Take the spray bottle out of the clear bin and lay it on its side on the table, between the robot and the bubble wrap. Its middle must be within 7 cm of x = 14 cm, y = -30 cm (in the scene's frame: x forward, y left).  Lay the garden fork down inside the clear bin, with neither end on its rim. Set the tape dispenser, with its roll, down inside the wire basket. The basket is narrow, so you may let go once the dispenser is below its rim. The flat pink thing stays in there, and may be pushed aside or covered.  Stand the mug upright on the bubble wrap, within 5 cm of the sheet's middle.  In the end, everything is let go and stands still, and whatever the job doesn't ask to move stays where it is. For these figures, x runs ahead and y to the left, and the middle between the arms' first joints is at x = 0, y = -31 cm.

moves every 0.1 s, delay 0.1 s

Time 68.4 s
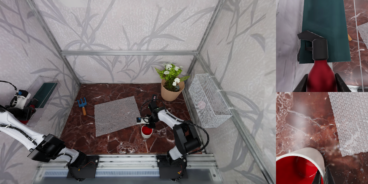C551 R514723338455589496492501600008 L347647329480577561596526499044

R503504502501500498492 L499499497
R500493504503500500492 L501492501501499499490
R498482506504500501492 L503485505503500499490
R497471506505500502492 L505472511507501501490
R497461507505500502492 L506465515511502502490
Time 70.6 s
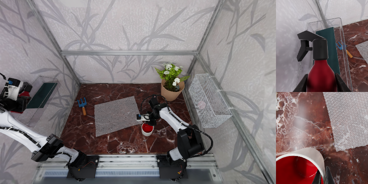C551 R515712338455589497492499600008 L353623335477557579593537501044

R500504501 L496501499
L496502499
L495501498
L495501499
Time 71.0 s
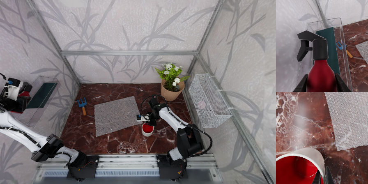C551 R515713338456590497492500600008 L353623335477557579593537501044

L496501499
L496502499
L495502499
L495502499
L495502499
R489499510501503500492 L510503497
R478498520502505500492 L525503495498499498490
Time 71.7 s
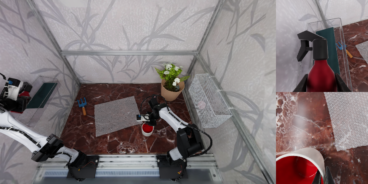C551 R515713338457590497492500600008 L354624334477557579593536501044

R477496524503506501492 L528501494498499498490
R472490531505509502492 L534496494499499500490
R468486534505512503492 L536499494499499498490
R464486534504513503492 L538504495498500496490
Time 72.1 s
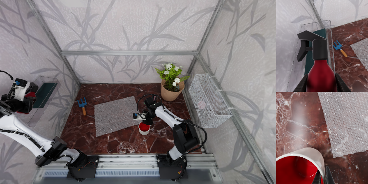C551 R508715342458591498495500600008 L364623334480558579593536497044

R461488535504514503492 L537504497499500496490
R462488536504515503492 L536504499499500496490
R463487536503515503492 L533504500500499497490
R462486537504515504492 L529508499500500498490
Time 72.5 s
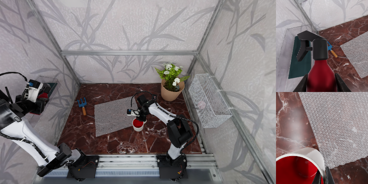C551 R497714350458591502504500600008 L380625333488559580594533490044

R461485538504516504492 L527513497500501499490
R461486537504515504492 L525515497500501500490
R463487534503515503492 L523518498501504502490
R466488531502515502492 L520521498502507503490
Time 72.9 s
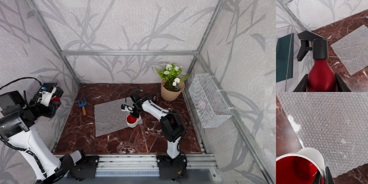C551 R485714358458591507516500599008 L393631332497561579593530481044

R469488529501515501492 L518524498502509505490
R478489522501512501492 L510514501503506505490
R477488523501512502492 L512514501504508506490
R475488525501512502492 L513517500504509507490
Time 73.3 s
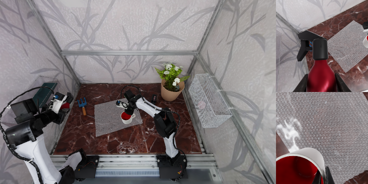C551 R476714364460591511526500597008 L401640328505562578591530471044

R467487531503513502492 L518526498503512507490
R474487525503510503492 L511516501502508506490
R476488523503511502492 L511514501504507506490
R476488523502511502492 L513516502504508505490
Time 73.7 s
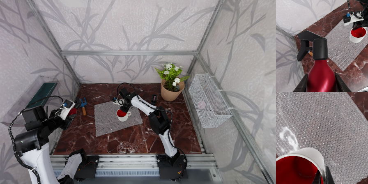C551 R468714370461591514534500594008 L409649326514562578585533458044

R470488529503513502492 L519525499503510504490
R476488523503510503492 L512515500503505504490
R482492518503509502492 L513513502504505504490
R487496515502508502492 L516513503504505503490
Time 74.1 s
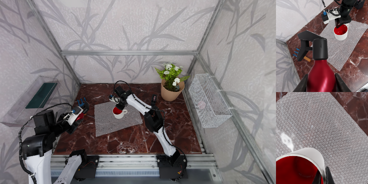C551 R460714376462591517541500591008 L416657323523563574577535447044

R484498519503509502492 L522520501503507502490
R486496517503507503492 L512511504503503502490
R489499514504506503492 L512509506504501501490
R492502511504504503492 L516509507505501501490
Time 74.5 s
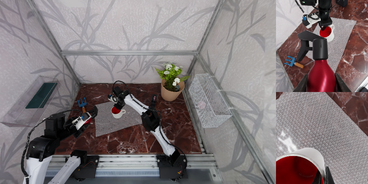C551 R457718379464592518545500589008 L425665321533564569567536435044

R492507512505504504492 L528515502504506501490
R492507512505503504492 L517508505504501500490
R493506512505503504492 L514507509504498500490
R491499513506502505492 L517508511504499500490
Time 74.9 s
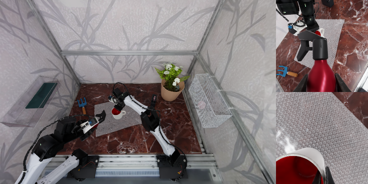C551 R457722378465592518547501588008 L434673319540566564557537426044

R492500512506502505492 L528515506503505501490
R493501512506503504492 L523511507503502500490
R494502511505503503492 L523511509503502501490
R494503511505503503492 L527512509503503501490
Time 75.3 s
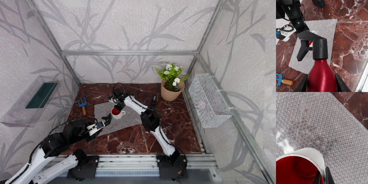C551 R456722379463591519547501588008 L443680317546568557546537419044

R494505511505503503492 L532517507503505501490
R495505511505502502492 L528513506503504500490
R496504510504502502492 L528511505504504499490
R498504509503502502492 L531509504504506498490
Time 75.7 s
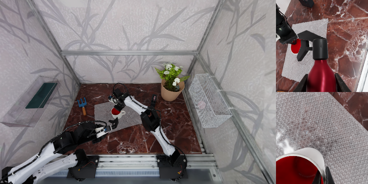C551 R456723379463591519547501588008 L452688315549571550534537414044

R500503508502502501492 L537513501504509499490
R500503508 L531511502503507499490
R500503508502502501532 L533511501503508498490
R500503508502502501532 L535511500503510497490
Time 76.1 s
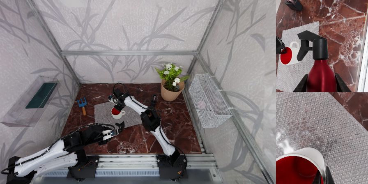C551 R456723379462591519547501588016 L461695313552574543523537410044

R500503508502502501523 L539514498503513497490
R501503507 L532510499503510497490
R501503507 L531512500504508497490
R501503505 L532515500504507496490
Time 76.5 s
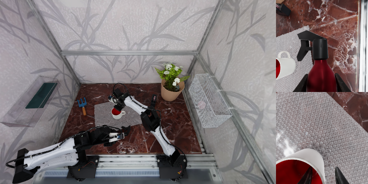C551 R455723379462590520547501588039 L469702311556575536511536407044

R500502505 L533520500504507497490
R501502505 L529526504504502497490
R501502505 L528526507506498496490
R501502505 L524520510506495495490
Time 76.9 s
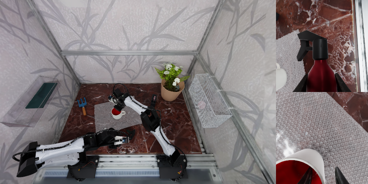C551 R455723379462590520547500588039 L476714308557576531503535406044

R501493504 L524521510506494494490
R502484504500501500500 L524521511506493493490
R502482504 L521516510505494493490
R505473507501504499500 L517515510504494494490
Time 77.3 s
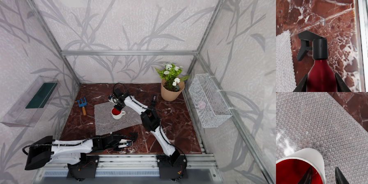C551 R455720380461590520547500588039 L480725308556577532503536407044

R509472507501507498500 L516512510505494493490
R516468508501512498506 L513512509504495493490
R521466509501515499506 L508512508504495495490
R522469508501515499500 L507505509504495495490
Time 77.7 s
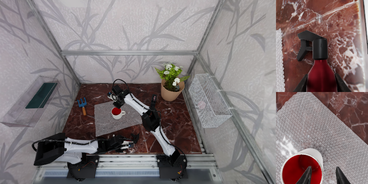C551 R456713380462590522551500586043 L482731308557576533504537407044

R528469509501520499505 L508501510504495495490
R529465509502522499505 L507501509503496496490
R525466508503519500500 L505501508503496497490
R522469507504517500500 L504499507502496497490
